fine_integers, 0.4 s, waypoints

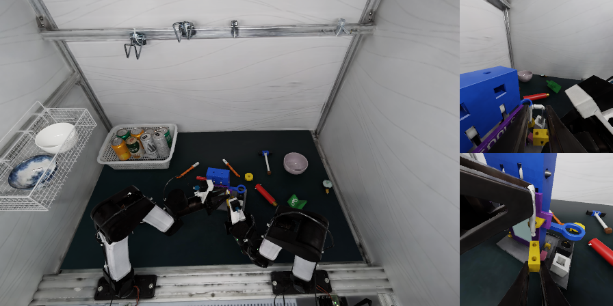R 257 -67 66, 91 32 -25, 33 -94 0, 14. L 282 -46 148, 32 -95 6, -95 -32 0, 24. Camera -138 -58 879, 65 -1 -76, -2 -100 -1
25676,-6696,6580,-23063,-3890,-17794,1383,28178,-4575,14830,13934,-9982,14763,2429

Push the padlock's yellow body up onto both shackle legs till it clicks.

25674,-6699,6569,-23061,-3872,-17801,912,28207,-4600,14408,14083,-10003,14648,1946
